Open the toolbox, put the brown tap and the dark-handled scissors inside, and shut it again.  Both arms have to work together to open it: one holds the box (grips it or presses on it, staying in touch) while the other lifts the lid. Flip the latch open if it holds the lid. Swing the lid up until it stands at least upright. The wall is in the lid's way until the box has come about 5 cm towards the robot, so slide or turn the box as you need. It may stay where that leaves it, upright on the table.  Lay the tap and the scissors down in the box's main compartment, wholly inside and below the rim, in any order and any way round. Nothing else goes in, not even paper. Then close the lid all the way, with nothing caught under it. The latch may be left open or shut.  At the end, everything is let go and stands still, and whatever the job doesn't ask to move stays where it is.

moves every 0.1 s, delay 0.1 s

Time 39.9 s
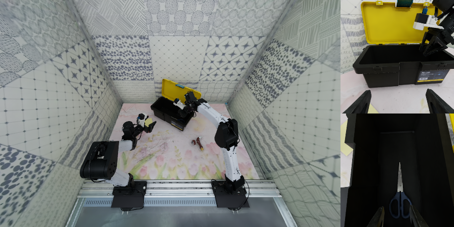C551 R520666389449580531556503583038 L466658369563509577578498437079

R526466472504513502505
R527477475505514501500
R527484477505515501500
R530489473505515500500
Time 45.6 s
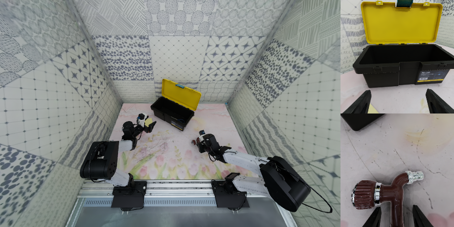C551 R560694334482579558595499530045 L466658369563509577578498437079

R498513500
R498510501
R498506501
R499504500
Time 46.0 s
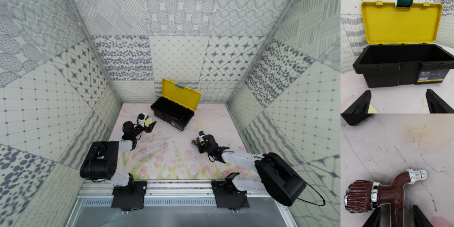C551 R560697334482580558595499530045 L466658369563509577578498437079

R499504500
R499504499
R499504499499498501460
R499504499499498501460
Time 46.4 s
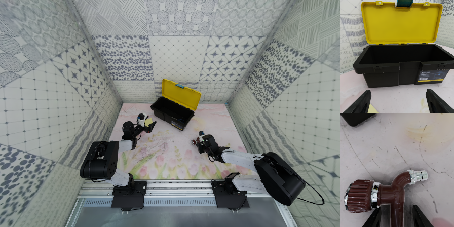C551 R559697335482579558595499531034 L466658369563509577578498437079

R500503499499499500477
R501503498499499499482
R501504497499500499482
R501503497498500499482
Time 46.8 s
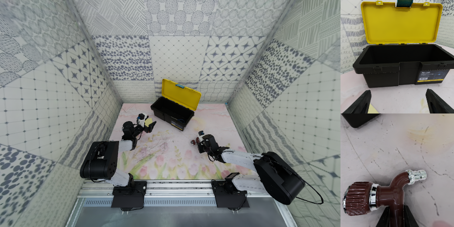C551 R559697335480579558595500532019 L466658369563509577578498437079

R501503497
R501503497
R501503497
R501503497
R502503497
R502503497
R502503497
R501503497
R501503497
R502503497
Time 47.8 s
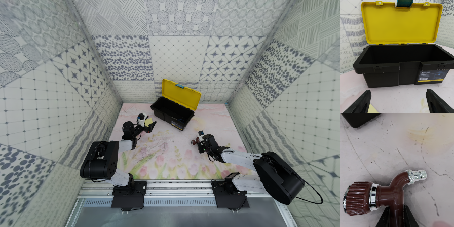C551 R559697335480579558595500532019 L466658369563509577578498437079

R502503497
R502503497
R501503497
R500482504500496501490
R498462511500491501490
R496442520502487503490
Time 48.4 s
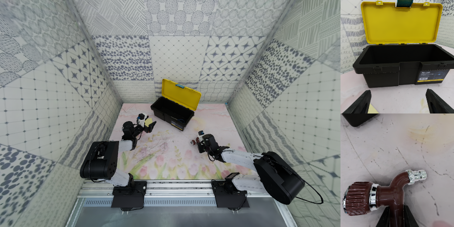C551 R560697335481581555594500533019 L466658369563509577578498437079

R489425529507484505490
R485434529511486507490
R482432529512485507490
R483431528511484507490
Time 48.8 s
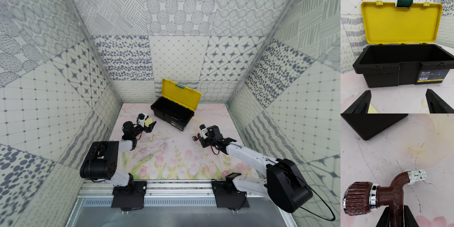C551 R560683338474584548590503543019 L466658369563509577578498437079

R480420539512483507490
R481432537514486507490
R479437535513485507490
R474446536510484506490
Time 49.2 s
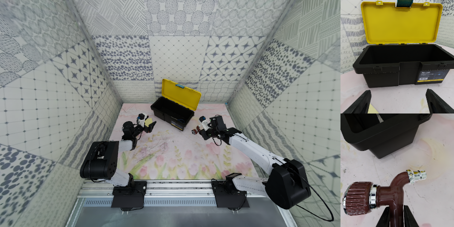C551 R557669346467582547585504553019 L466658369563509577578498437079

R467440550511483506490
R470446544514486507490
R470454539515488507490
R470462535513488506490
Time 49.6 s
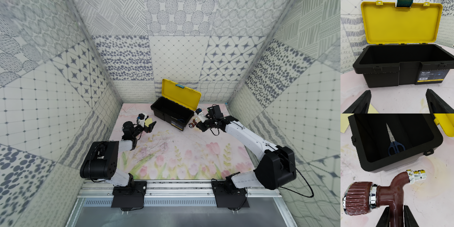C551 R551661356460582542578506562019 L466658369563509577578498437079

R466461544513488506490
R461461549515488507490
R458462547516487507490
R458463545515487507490
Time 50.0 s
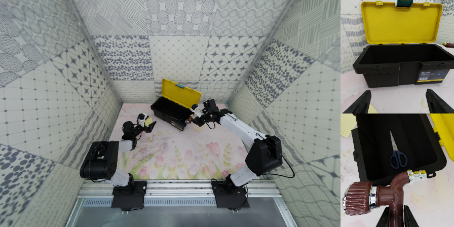C551 R545660366457582538573507568019 L466658369563509577578498437079

R458467546515487508490
R459470545515488508490
R461473541515488508490
R468471532514490507490
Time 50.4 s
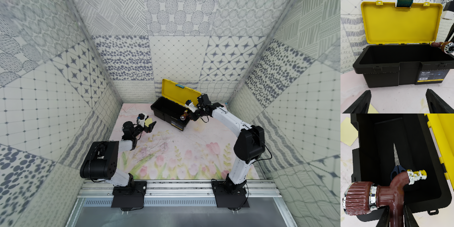C551 R537661377452581535567507574019 L466658369563509577578498437079

R470471528514491507490
R473470527514492507490
R472470527515492508490
R473471526514493508490
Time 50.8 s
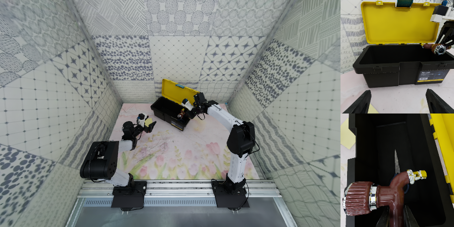C551 R532663383451580533563506578019 L466658369563509577578498437079

R475471523514493508490
R476468522514494508490
R477467521514494508490
R477468521514494508490
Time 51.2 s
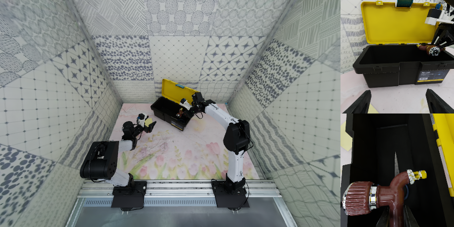C551 R530665386449580532561506579019 L466658369563509577578498437079

R477470520514494507490
R478469519514494507490
R480467517513495507490
R481465516513495508490
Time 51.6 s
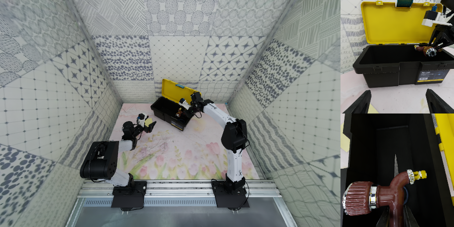C551 R528666388449580532559506580019 L466658369563509577578498437079

R483464515513496508490
R483465515513496508490
R483465515514496508490
R483465515514496508490
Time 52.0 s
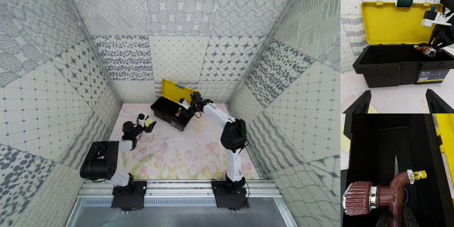C551 R528666388448580531559506581019 L466658369563509577578498437079

R485468514513496507490
R488472513511497506490
R492478510509498504490
R496485507506500503490
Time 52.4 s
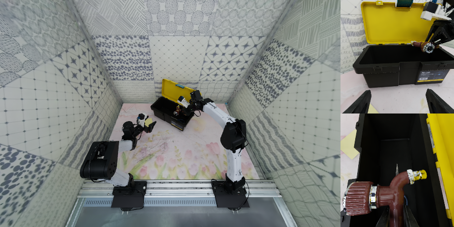C551 R524661390443575535556503583019 L466658369563509577578498437079

R499492503504500501490
R500494501
R501496499
R502497498
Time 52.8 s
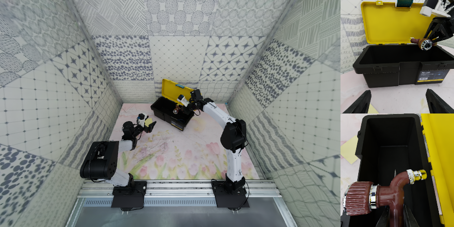C551 R523659392442572538555501583019 L466658369563509577578498437079

R502497498
R502498498
R502499498
R502501498
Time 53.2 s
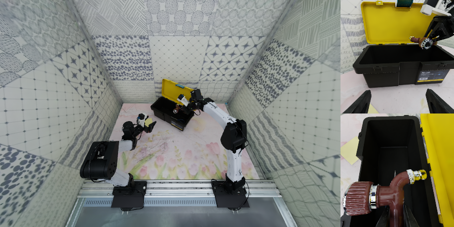C551 R523658392442571538555500583019 L466658369563509577578498437079

R501502499
R501503500
R501503500
R501503500
R501503500
R501503500
R501502500
R501503500
R496517502498500498490
R492530505497500497490
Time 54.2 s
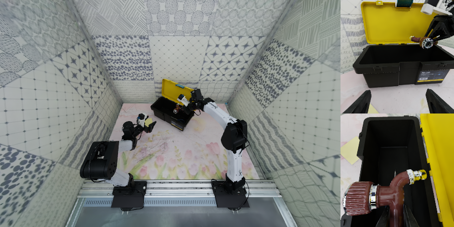C551 R523657392442572539555500583019 L466658369563509577578498437079

R491533506497500497490
R488546509496500497490
R487555512496500496490
R491546511497500497490
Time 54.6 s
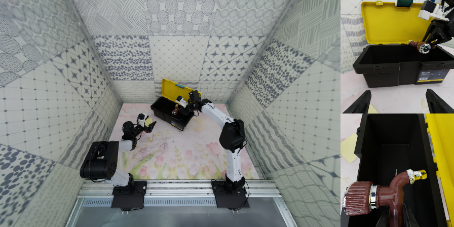C551 R521663392443573537554500584019 L466658369563509577578498437079

R490547512497500497490
R488545513498501497490
R490535513
R489537513
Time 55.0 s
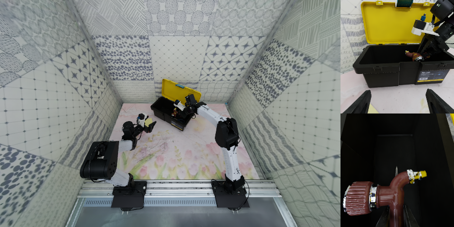C551 R518675393446577534554501584019 L466658369563509577578498437079

R489534513499501499490
R489532515500501499490
R492526513
R493525509
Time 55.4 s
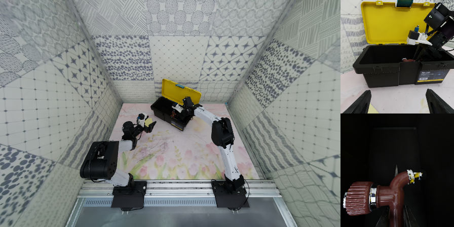C551 R516683395447578533554500584019 L466658369563509577578498437079

R493523509499501499490
R493522510
R494521509
R495522506
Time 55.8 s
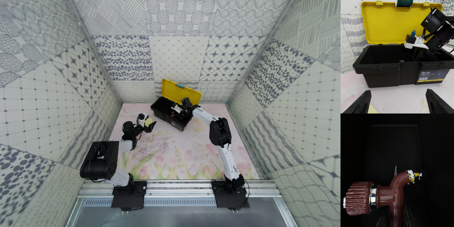C551 R514686397448579533554499584019 L466658369563509577578498437079

R496521506
R495521507
R494522507499501499490
R494522507
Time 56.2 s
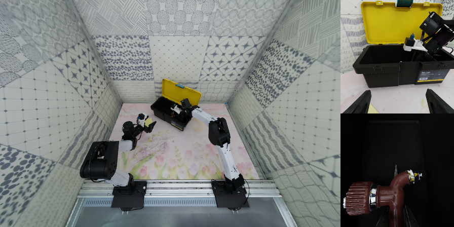C551 R514689397449579533553499585019 L466658369563509577578498437079

R495520506
R497518504
R498516505
R498515505
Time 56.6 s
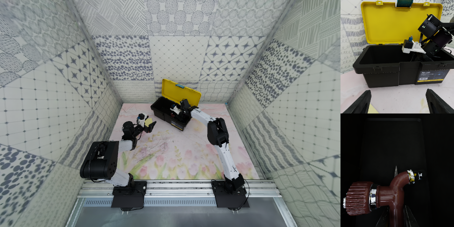C551 R513691398449580533553499585019 L466658369563509577578498437079

R498515505
R498515505498502500518
R499513503498502500518
R499509501498501500516
R501506498
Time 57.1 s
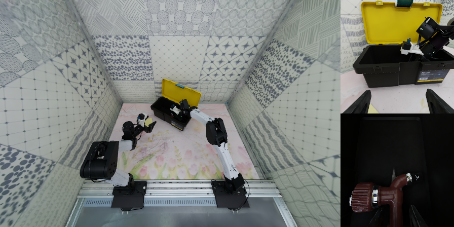C551 R512693399449579534554499584036 L466658369563509577578498437079

R501507498
R502508496
R502507496
R502504496
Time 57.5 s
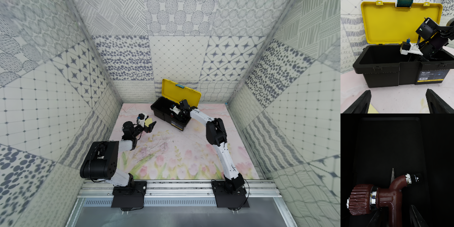C551 R512693400449579534554499584036 L466658369563509577578498437079

R502503497
R502503497
R501502497
R501502498
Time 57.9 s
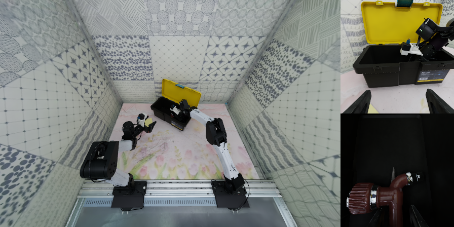C551 R512694399449580533554500584036 L466658369563509577578498437079

hold
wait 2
R502486498
R503471497500500501500
R503462498
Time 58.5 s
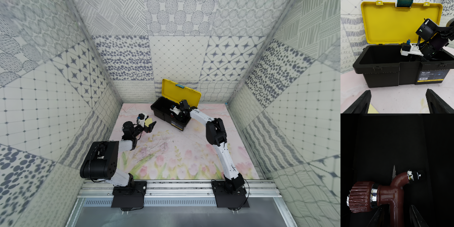C551 R513695398450581531554501584036 L466658369563509577578498437079

R507446498504500503500
R510433498507500506500
R513429496508500507500
R514427495508500507500
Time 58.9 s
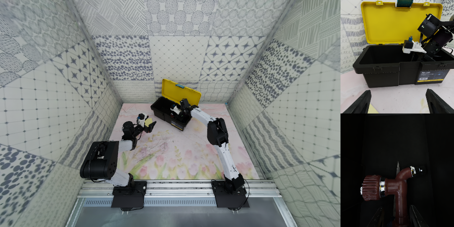C551 R514689395450581530554503584036 L466658369563509577578498437079

R517431495508500507500
R518441494506500506500
R519443492505500506500
R518441491506499506500
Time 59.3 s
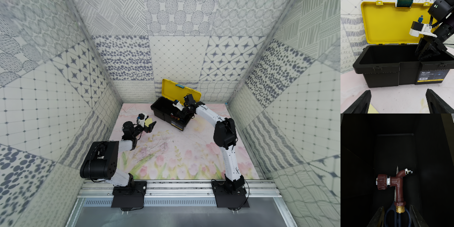C551 R518673394446577534555502584036 L466658369563509577578498437079

R518443490506499506500
R525445489509501508464 L513507499500499500500
R531448489512502511464 L526514498499498501500
R535450491514504513485 L534520496
